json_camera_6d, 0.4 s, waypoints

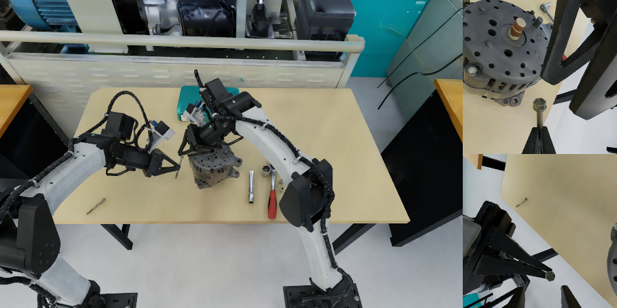R -128 -4 766, -72 48 50, 61 10 79, 31. L -161 36 785, 83 24 51, 44 29 -85, 3. Camera 844, 2 -57 -82
{"right": {"position": [-0.128, -0.004, 0.766], "rotation": [-0.333, -0.870, 0.362, 0.607, 0.096, 0.789], "gripper": 0.031}, "left": {"position": [-0.161, 0.036, 0.785], "rotation": [0.349, -0.927, -0.136, 0.444, 0.291, -0.848], "gripper": 0.003}}

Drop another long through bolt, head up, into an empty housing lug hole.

{"right": {"position": [-0.131, -0.001, 0.771], "rotation": [-0.344, -0.872, 0.348, 0.615, 0.071, 0.785], "gripper": 0.032}, "left": {"position": [-0.161, 0.034, 0.781], "rotation": [0.347, -0.926, -0.149, 0.445, 0.302, -0.843], "gripper": 0.000}}
